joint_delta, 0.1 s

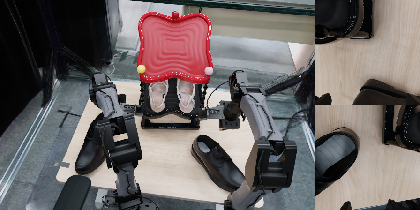R joints 7 83 78 -67 -8 -91, 306 -117 181, 27 18 -95, 95 12 29, 46. L joints 26 86 69 -55 22 109, 318 271 142, 41 -21 -89, -91 -9 -40, 92. Camera -366 54 974, 68 7 -73, 13 -99 1

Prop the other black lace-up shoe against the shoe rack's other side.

R521519485509497433499 L534578621397472527501
